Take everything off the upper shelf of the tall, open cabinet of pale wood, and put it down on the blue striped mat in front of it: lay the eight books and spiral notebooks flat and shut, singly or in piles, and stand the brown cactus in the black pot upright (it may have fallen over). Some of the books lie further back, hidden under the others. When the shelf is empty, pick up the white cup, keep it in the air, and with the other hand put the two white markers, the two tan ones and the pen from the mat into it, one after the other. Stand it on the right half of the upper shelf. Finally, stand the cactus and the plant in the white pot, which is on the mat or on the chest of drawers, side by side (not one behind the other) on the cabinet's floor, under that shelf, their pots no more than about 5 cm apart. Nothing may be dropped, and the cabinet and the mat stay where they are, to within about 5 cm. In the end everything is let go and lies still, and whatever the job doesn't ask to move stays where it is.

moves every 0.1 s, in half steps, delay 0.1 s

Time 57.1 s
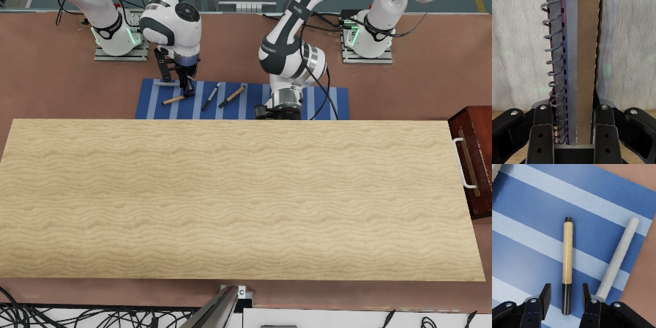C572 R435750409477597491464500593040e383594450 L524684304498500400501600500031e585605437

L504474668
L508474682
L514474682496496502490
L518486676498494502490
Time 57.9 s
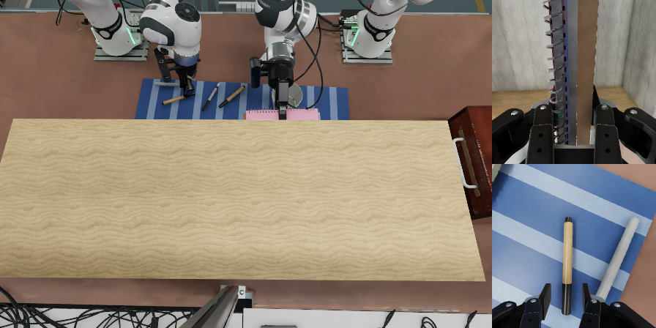C572 R435750409477597491464500593040e383594450 L521692346500509400501600509031e590597451

L488596512512466508490
L478604494512464508490
L468610490512464508490
L464614490514464508490
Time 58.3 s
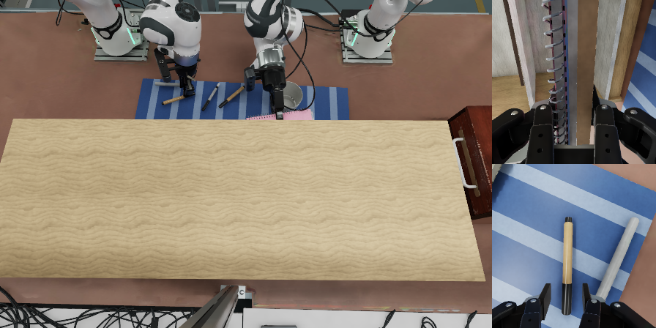C572 R435750409477597491464500593040e383594450 L522712352513523404498597523031e581604448

L464614490514466508490
L470600488510470506490
L478584486504476504490
L488564486498482502490
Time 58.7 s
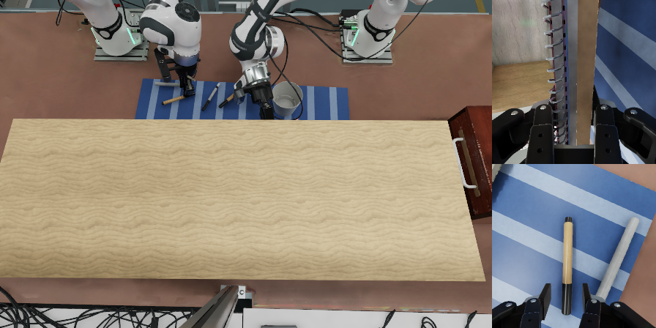C572 R435750409477597491464500593040e383594450 L517735352524535409492594534031e568616442

L494550490494486502490
L498530492492488502490
L498516496492490504490
L500510500494492504490
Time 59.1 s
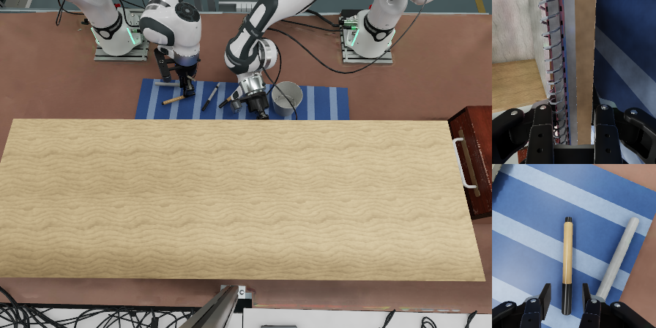C572 R435750409477597491464500593040e383594450 L516744351528535411492594534031e563624439

L502510502496492504490
L502508502496492504490
L502508502496492504490
L502508502496492504490
L502508502496492504490
L504508502496492504490
L504508502498492504490
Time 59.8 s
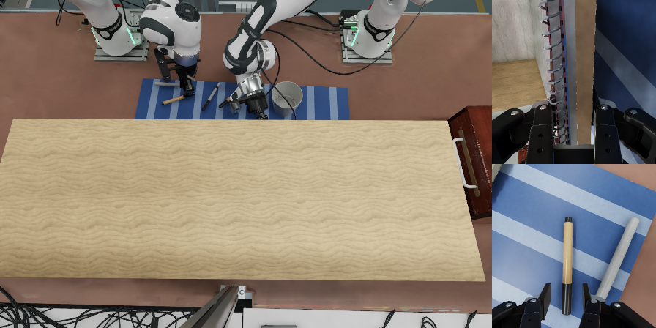C572 R435750409477597491464500593040e383594450 L516745350528534410492594533031e562625438

L506506504498494504490
L506504504
L508502504
L508500504
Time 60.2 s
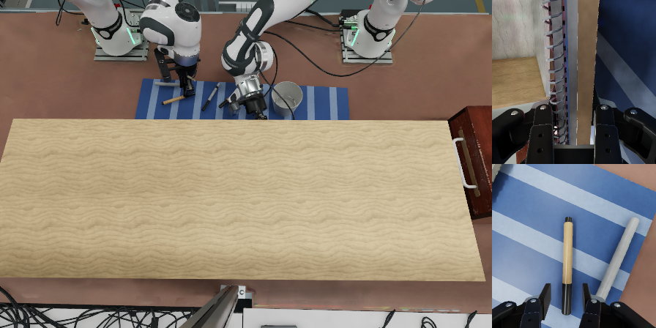C572 R435750409477597491464500593040e383594450 L515746350530533410490594531031e561627438

L508500504
L508500504502498500540
L508500504502498500540
L508500504502500500540
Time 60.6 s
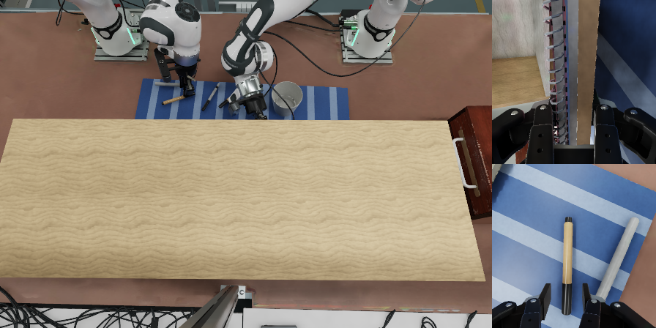C572 R435750409477597491464500593040e383594450 L516746350531534411489594532036e561627438

L500492498498504498540
L496482496496504498535
L490478496496506498523
L488478498496506498511
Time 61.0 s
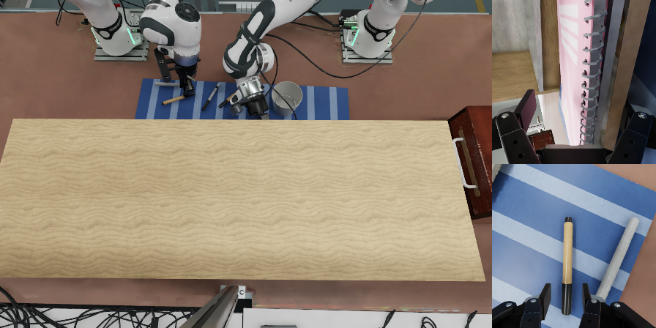C572 R435750409477597491464500593040e383594450 L518748351533535412488594533083e561628437

L488486502498506498500
L490488502498506498500
L490488500498506498500
L494488500
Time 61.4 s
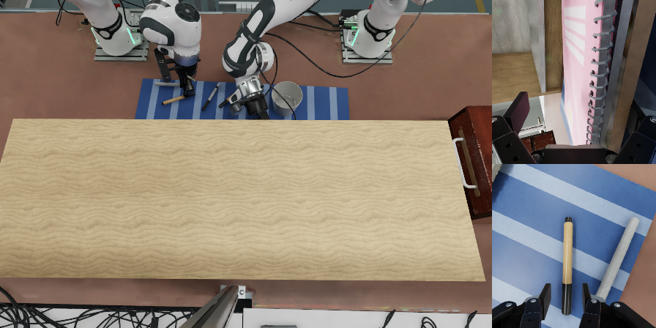C572 R435750409477597491464500593040e383594450 L517747351531534412488594532089e561627437

L498490498
L502492498
L504494498
L504500494504500500500
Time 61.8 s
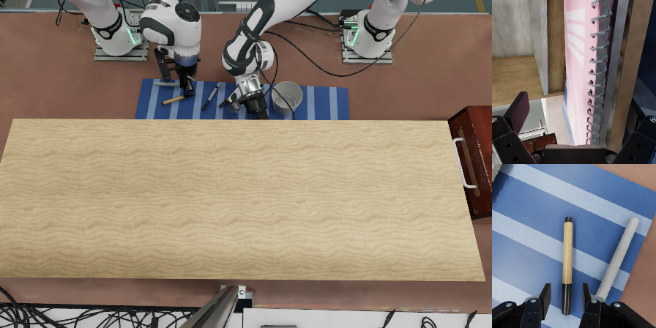C572 R435750409477597491464500593040e383594450 L516746351530534411489594532089e561627438

L506506492506500500500
L504510494508500502500
L504512496510498502500
L500512510508498502500
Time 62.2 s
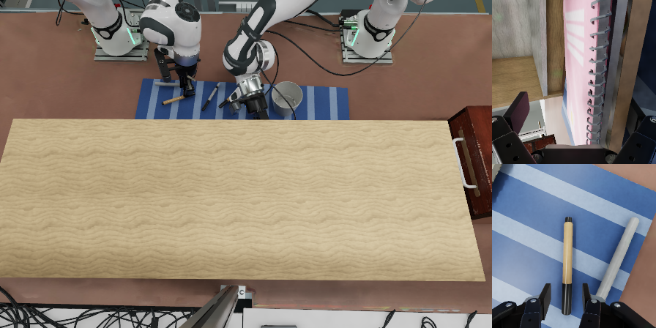C572 R435750409477597491464500593040e383594450 L516746351529535411489594533089e562626438

L496510524508498502500
L490510540506496500500
L487508554506496500500
L485496564504496500500
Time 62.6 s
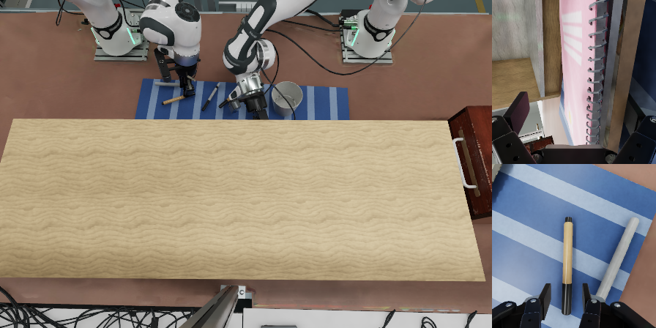C572 R435750409477597491464500593040e383594450 L514747353528537411489593536089e562625439

L487482568502494500500
L495438558502492500500
L501408548502490500500
L514382510504482516494
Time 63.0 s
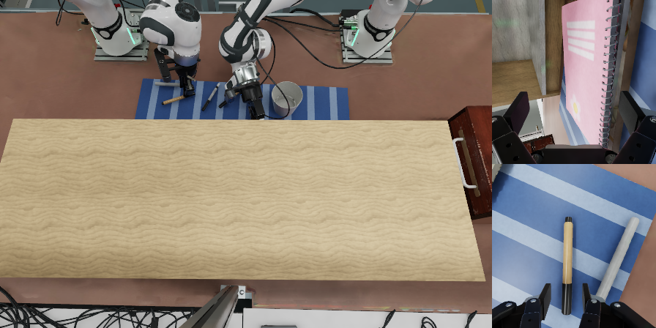C572 R435750409477597491464500593040e383594450 L510742361526537411488593535089e563622442

L526368476506476532494
L537372434511466554486
L545384401513460570491
L549396381513456584483
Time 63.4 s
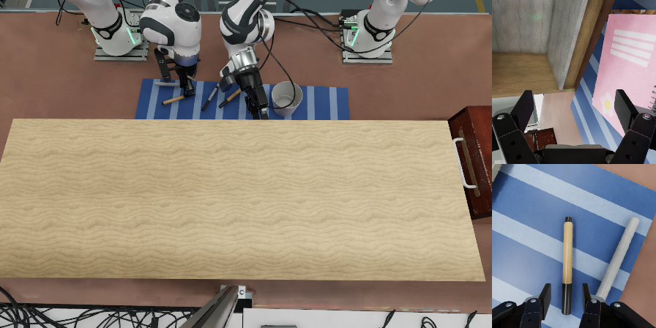C572 R435750409477597491464500593040e383594450 L510720357528541413471590533078e573610445

L547404375513454588491
L541408378511454590484
L531408382511454590492
L521404380509452590488
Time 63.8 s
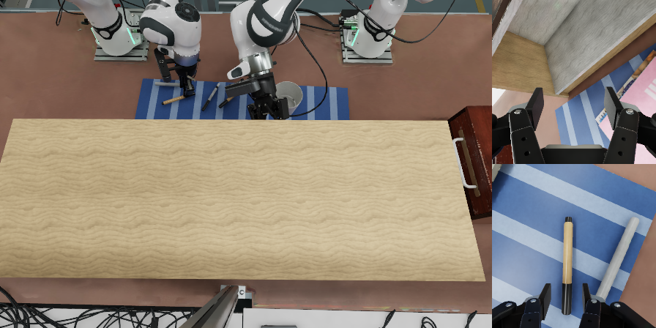C572 R435750409477597491464500593040e383594450 L518701337523556420431567527060e588601443

L513400374507452590500
L508402366507454588495
L504408360507456588500
L500438342509462572500
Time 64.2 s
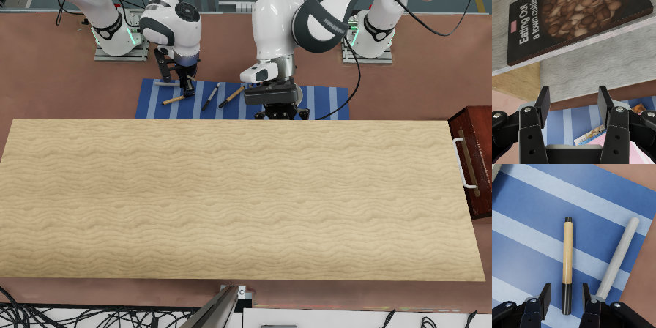C572 R435750409477597491464500593040e383594450 L522682320513566426405530511051e597597442

L496464326509470556500
L486506310510480534500
L472540294512490520500
L462564288514494512500
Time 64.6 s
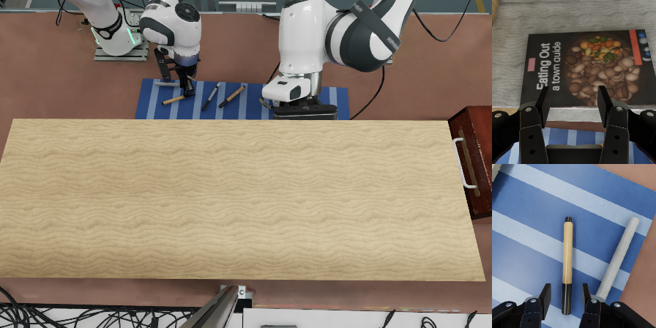C572 R435750409477597491464500593040e383594450 L527671299505570429400504497051e598601434

L460574286514496508500
L464584312516496506500
L470588340518496506500
L475584384516496508500
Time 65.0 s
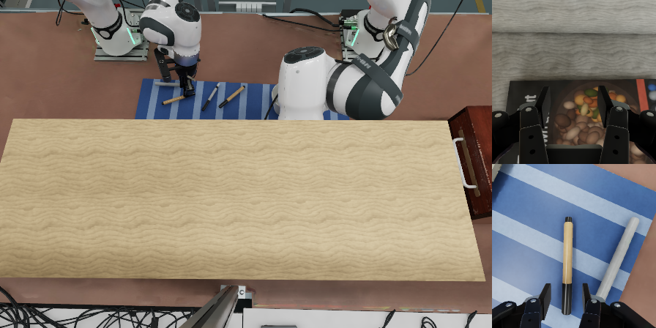C572 R435750409477597491464500593040e383594450 L525676274505574432400503497051e590617416

L481576416514496508500
L487566448512496508500
L492560468510496508500
L496556480510496508500
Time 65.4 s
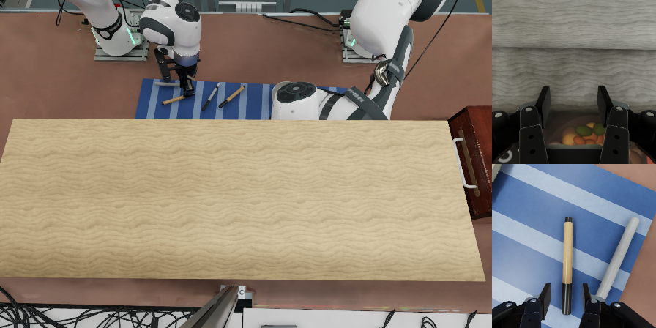C572 R435750409477597491464500593040e383594450 L522683263505576435400504497051e586633406

L500556486510498508500
L504552488510498508500
L504548488510498508500
L504544488510496508500
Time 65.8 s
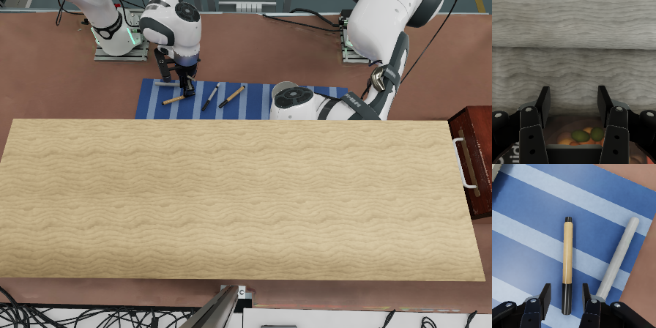C572 R435750409477597491464500593040e383594450 L522685262505576435400504497051e585636405

L504544488508496508500
L504544488508496508500
L504544488508496508500
L504538488508498508500
L500524488504498506500
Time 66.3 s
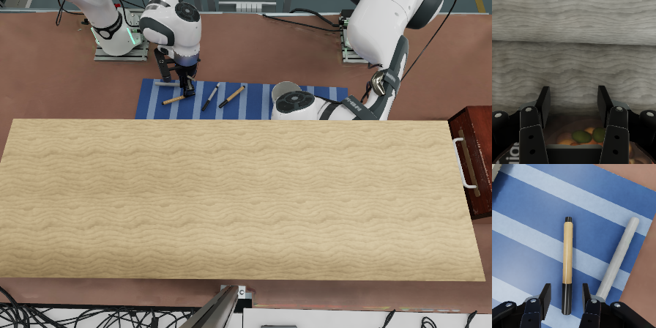C572 R435750409477597491464500593040e383594450 L522688262504577437400502496051e585637404

L498510490
L498508496
L498508500
L498508502
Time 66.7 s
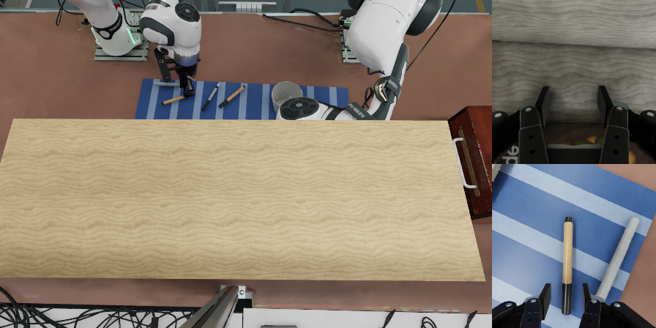C572 R435750409477597491464500593040e383594450 L522689261503578438400500495051e585640402

L498508504
L498508504
L498508504
L498508504
L498508504
L498508504
L498508504
L498508512
L498508520
L498508530
L498508538
L499508546
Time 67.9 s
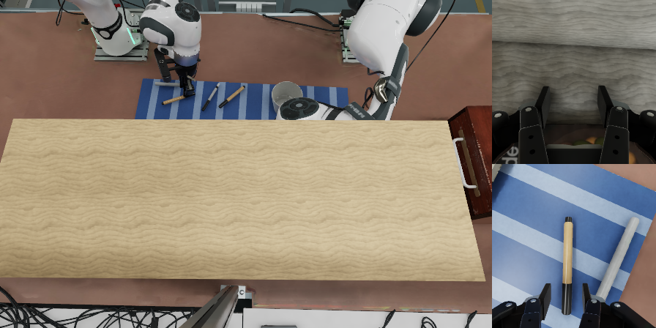C572 R435750409477597491464500593040e383594450 L522689261503578437400500495051e586640403

L499508554
L501508558
L505506562
L507506564
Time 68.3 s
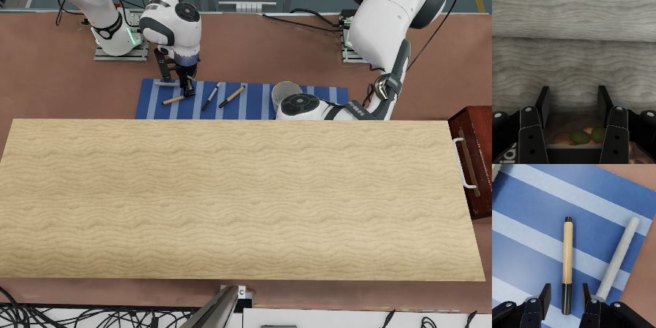C572 R435750409477597491464500593040e383594450 L521689263501578437400500497051e586636404

L509506564
L511506566
L513506566502494498500
L515506566502494498500
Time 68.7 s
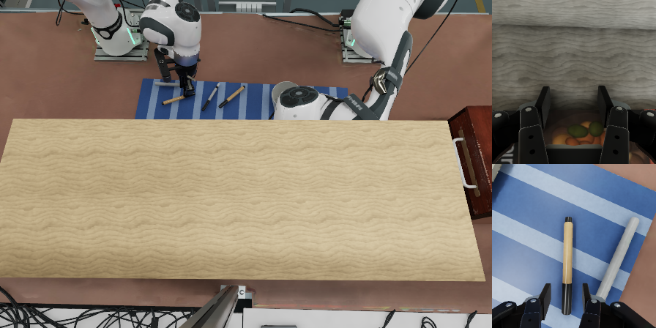C572 R435750409477597491464500593040e383594450 L520689267501578438400499498051e587631407

L515506566502494498500
L517506558500494496500
L517506550500494496500
L516506542500494496500
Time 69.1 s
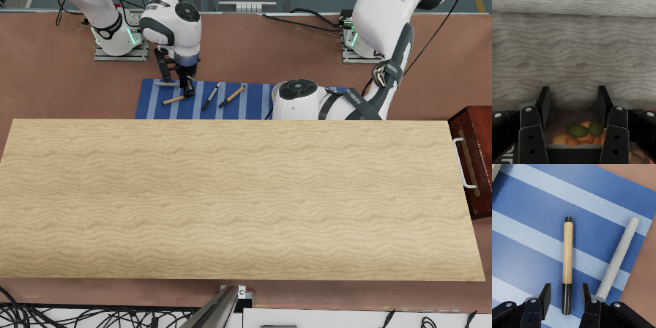C572 R435750409477597491464500593040e383594450 L520689271501579438400499498051e588627409

L516506536
L516484528498494498500
L516462522496494498500
L517444566486498494500
L517426608476504488500
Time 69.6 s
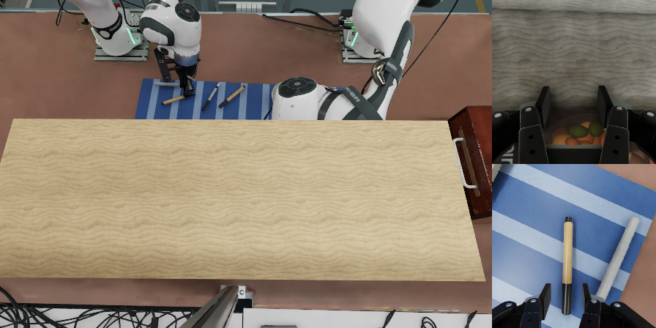C572 R435750409477597491464500593040e383594450 L520689272501579438400499498051e588624411

L518424660468514476500
L526432704466522466500
L536446712467526450500
L546460703469528436500
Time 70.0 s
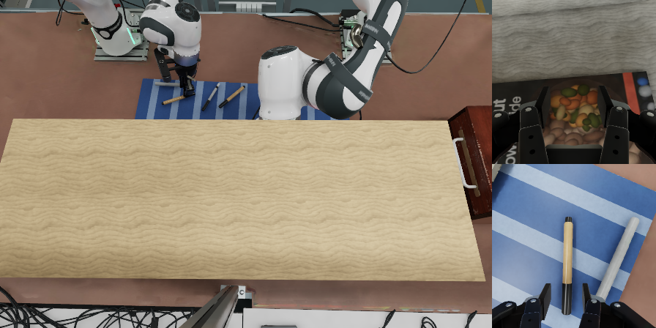C572 R435750409477597491464500593040e383594450 L517682287506568426401514505051e588613422

L550468675469526424500
L548472649469524418500
L541476624467526416500
L535478606465528416500
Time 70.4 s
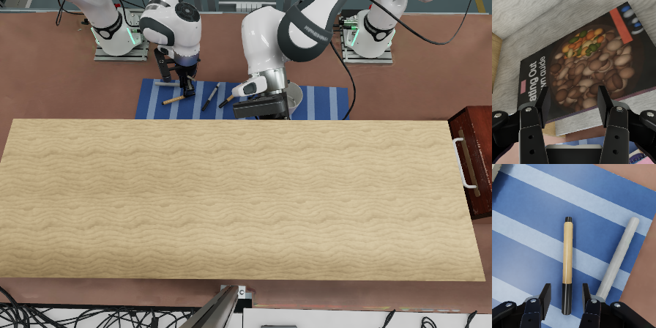C572 R435750409477597491464500593040e383594450 L519680311519551416416553513051e589602438

L531488578465534416500
L529498556465540416500
L526506536467544416500
L524516522467546418500
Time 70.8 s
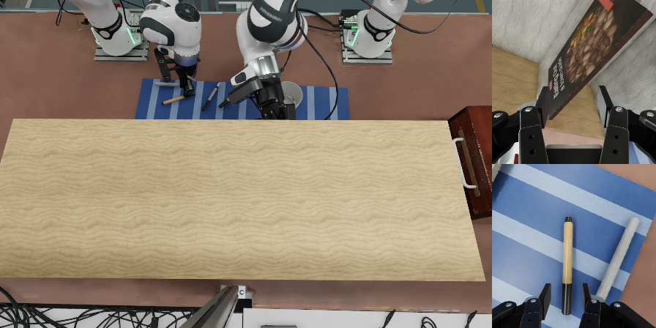C572 R435750409477597491464500593040e383594450 L520681321522526406450586512051e587601443

L520520516469544422500
L516520514471544428500
L510526504477532448500
L508530494486524466500
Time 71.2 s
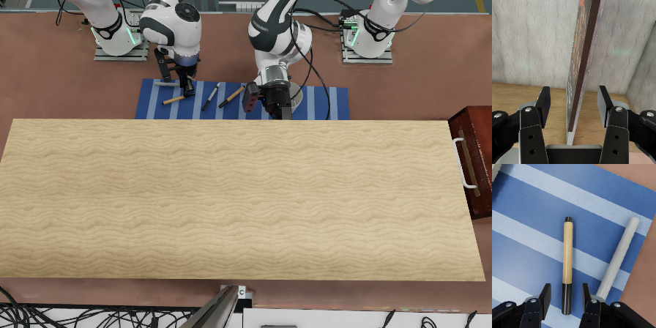C572 R435750409477597491464500593040e383594450 L521687321508505400489599504051e585603443

L506518496492516482500
L504502500494512490500
L502488506496508496500
L498480508496508500500
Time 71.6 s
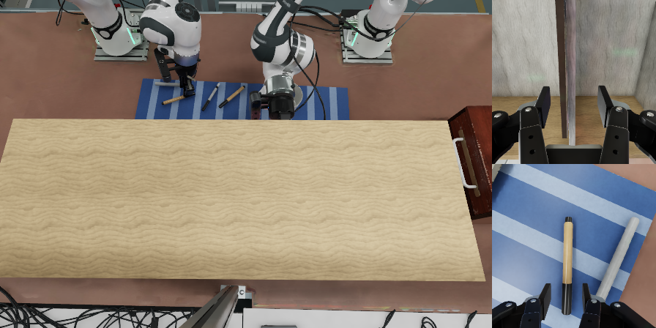C572 R435750409477597491464500593040e383594450 L523692319503501400500600501051e582605441

L498478508498508500500
L498480510498508500500
L502482510498506500500
L506486512
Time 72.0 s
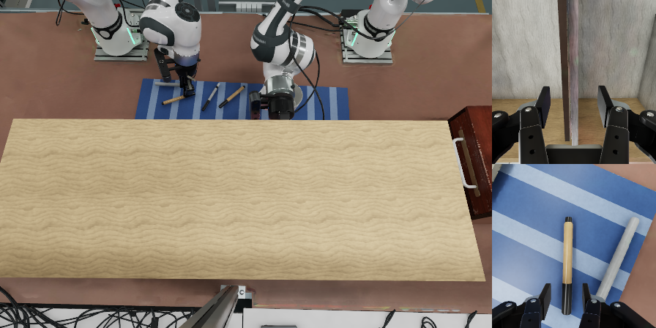C572 R435750409477597491464500593040e383594450 L522691319501499400501600499051e582605441

L508490512
L510496512
L508500508
L504502504
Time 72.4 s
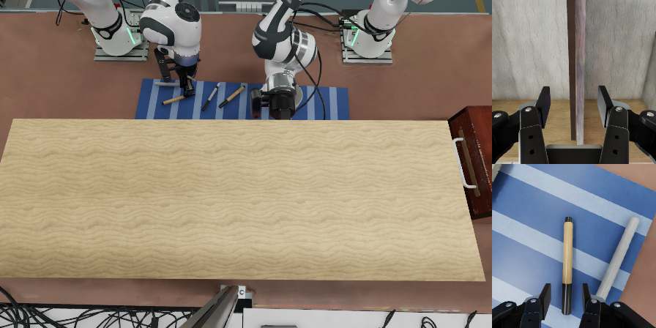C572 R435750409477597491464500593040e383594450 L522689320500499400502600499051e583604442

L500504500
L498506498
L496504496
L498504496
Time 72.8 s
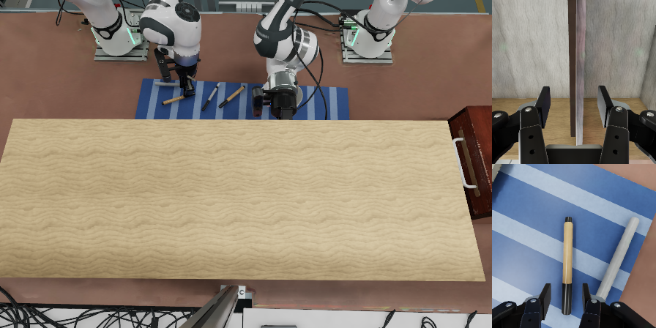C572 R435750409477597491464500593040e383594450 L523689321499499400501600499051e584603443

L498502496
L498502496
L498502496
L496502496
L496502496
L496502480
L496502464
L495502446500500500494
L493504432500500500494
L493506424500498500492
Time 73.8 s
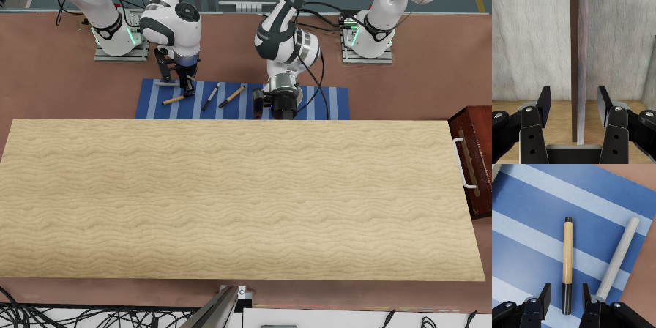C572 R435750409477597491464500593040e383594450 L523688318499499400501600499048e584604442

L491510422
L489510426
L487510430
L489510448
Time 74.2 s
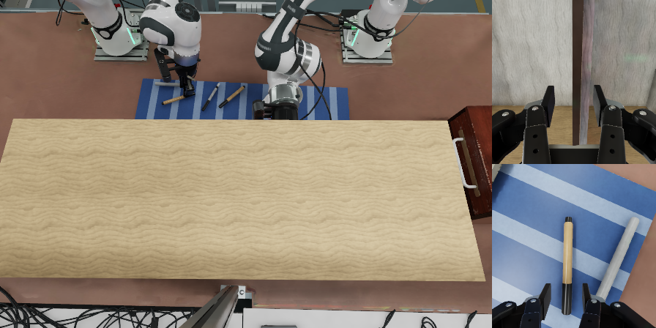C572 R435750409477597491464500593040e383594450 L523688308499499400500600499042e583606438

L490510466
L492510480502500498460
L492508488502500498460
L494506490500500498461
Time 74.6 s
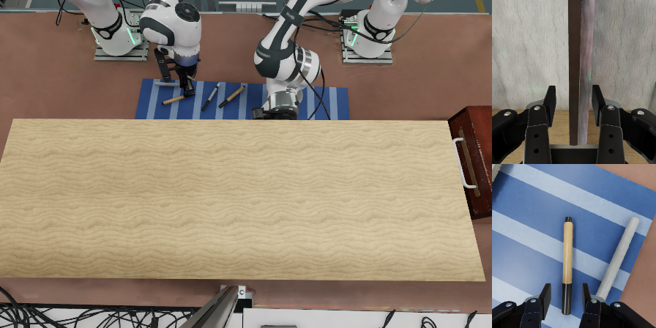C572 R435750409477597491464500593040e383594450 L522689304499500400500600500032e581608435

L496504490500500498476
L496504492500500498491
L498502494500500498491
L498502496500500498491
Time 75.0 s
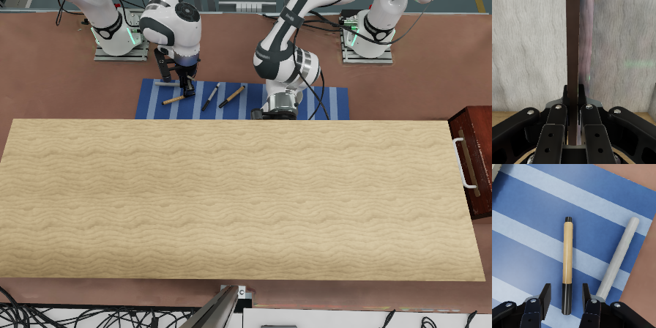C572 R435750409477597491464500593040e383594450 L522689303499500400500600500010e581609435

hold
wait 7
L500486516
L500468532
L501466578
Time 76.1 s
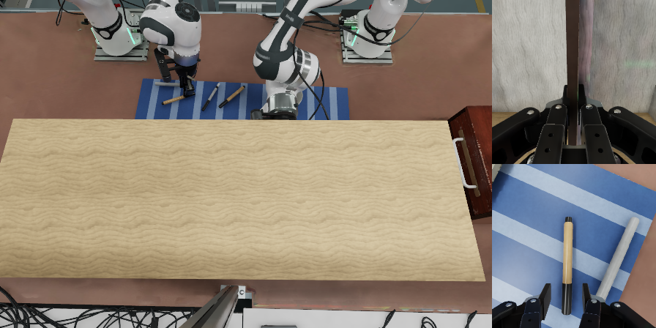C572 R435750409477597491464500593040e383594450 L521689303499500400500600500010e581609435

L501466622
L512466664
L522466690
L526486692506490502491
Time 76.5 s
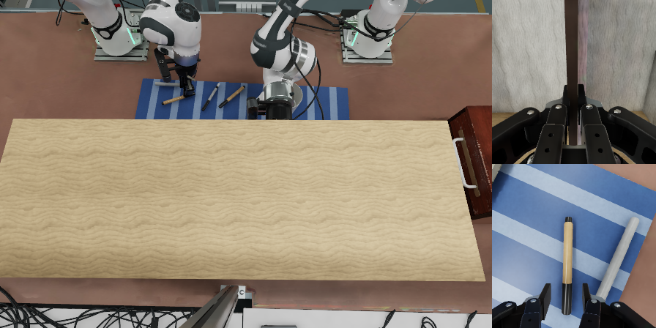C572 R435750409477597491464500593040e383594450 L517689315497501400501600501010e583606439

L530506682512484504491
L526554644528474506491
L519600610542466506491
L511626576550462507491
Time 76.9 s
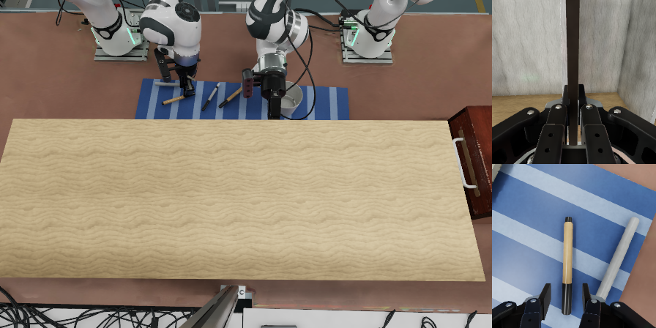C572 R435750409477597491464500593040e383594450 L517695339503511401498599511010e585601447

L497640554554460507491
L486640538550460507491
L480640530546462507491
L486624518532472506491
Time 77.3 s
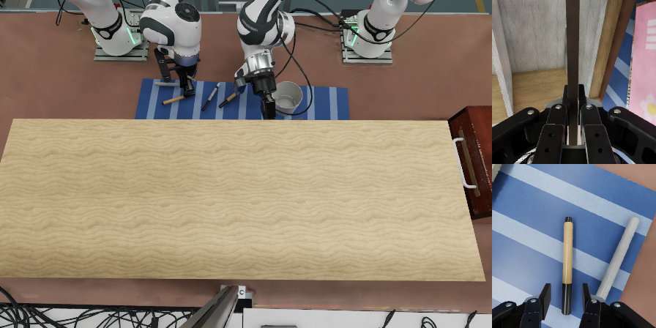C572 R435750409477597491464500593040e383594450 L516717349519539410490592538010e579606445

L494610510522480502491
L502582506510488500491
L506558506504490500491
L508534508500492500491
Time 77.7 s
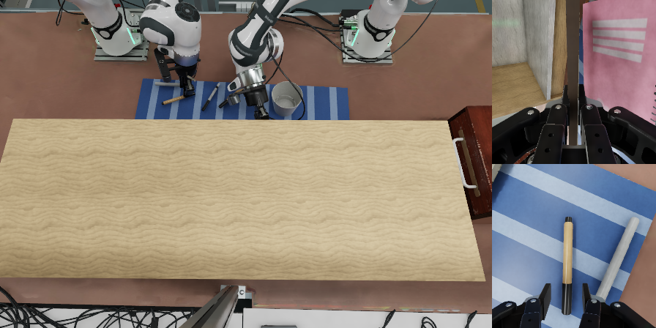C572 R435750409477597491464500593040e383594450 L514736350525550417487587548010e571614440

L508518508498492502491
L508502508498492502491
L510502512500494502491
L510500512500494502491
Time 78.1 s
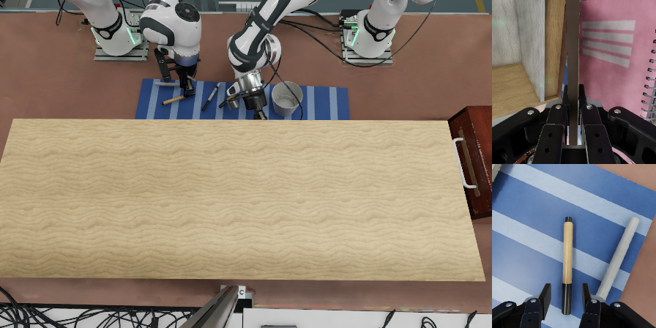C572 R435750409477597491464500593040e383594450 L513739350526550417487587548010e569617438

L510500512500494502491
L510500512500494502491
L510500512500494502491
L510500512500494502491
L510500512500494502491
L510500512
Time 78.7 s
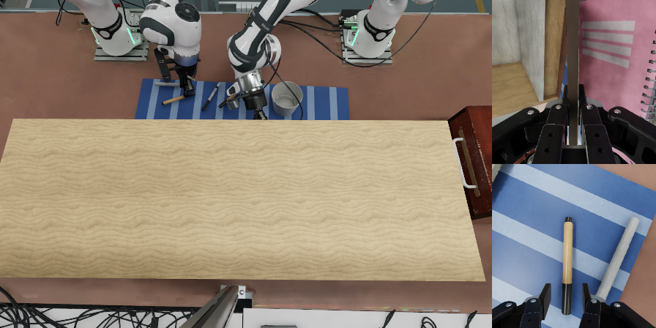C572 R435750409477597491464500593040e383594450 L513739350526550417485587548010e569617438

L510500512
L510500510
L508500510
L508500506
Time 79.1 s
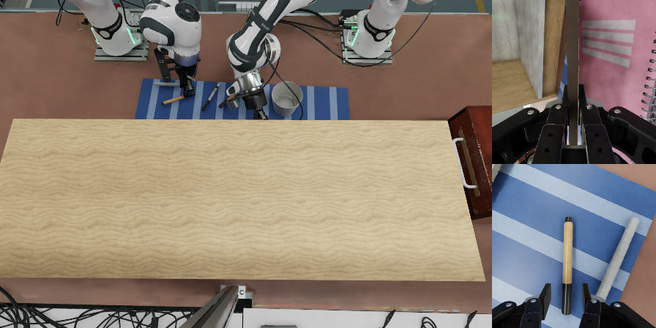C572 R435750409477597491464500593040e383594450 L514739351527550418484587547010e569617439

L506500504
L506500504
L506500502
L506500502
L504500502
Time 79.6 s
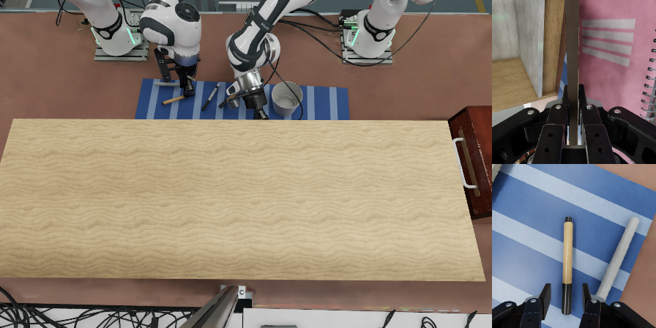C572 R435750409477597491464500593040e383594450 L514739351528550418484587547010e568617439

hold
hold
hold
hold
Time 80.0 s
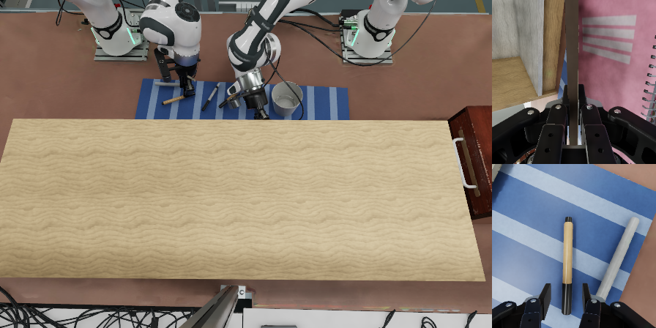C572 R435750409477597491464500593040e383594450 L515739351528550418484587547010e569617439

hold
hold
L496500498500502500540
L496500498500502500540
